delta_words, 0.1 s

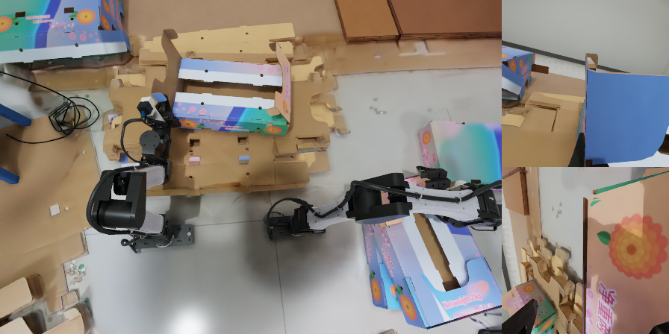R 540 810 270, 1 70 71, 18 70 -69, 89. L -256 779 534, 1 -16 99, 97 -25 -5, 3. Camera 1017, 3 93 36, 100 -3 0

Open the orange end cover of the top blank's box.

R left 4 up 14 away 8 tipaway 1 cw 1 tipright 1 open 1 L left 1 away 2 tipnear 1 close 3
